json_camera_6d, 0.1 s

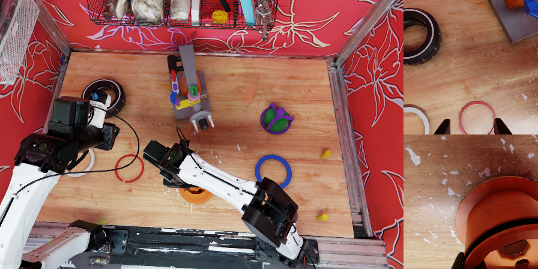R -60 153 830, 0 37 93, 100 7 -3, 10. L -266 -16 731, 14 -19 97, 97 22 -10, 38. Camera 890, -1 -38 -93
{"right": {"position": [-0.060, 0.153, 0.830], "rotation": [0.071, -0.926, 0.370, 0.997, 0.066, -0.027], "gripper": 0.010}, "left": {"position": [-0.266, -0.016, 0.731], "rotation": [0.194, -0.956, -0.220, 0.971, 0.219, -0.098], "gripper": 0.038}}

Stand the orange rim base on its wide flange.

{"right": {"position": [-0.061, 0.154, 0.831], "rotation": [0.072, -0.927, 0.368, 0.997, 0.067, -0.026], "gripper": 0.032}, "left": {"position": [-0.266, -0.017, 0.730], "rotation": [0.188, -0.957, -0.222, 0.972, 0.215, -0.100], "gripper": 0.039}}
